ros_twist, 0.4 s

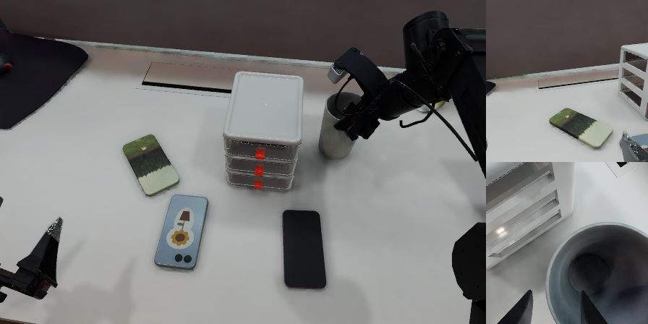R 535 -174 129, 29 47 -83, 83 -55 -2, 34. L 247 273 178, 98 -18 3, -18 -98 -4, 87. Camera 74 -48 601, 58 8 -81, 14 -99 0

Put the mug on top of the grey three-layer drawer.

right_twist: {linear: {x: -0.027, y: -0.056, z: 0.062}, angular: {x: 0.20, y: -0.30, z: -0.33}}
right_gripper: {position: 0.074}
left_twist: {linear: {x: 0.000, y: 0.000, z: 0.000}, angular: {x: 0.00, y: 0.00, z: 0.00}}
left_gripper: {position: 0.087}
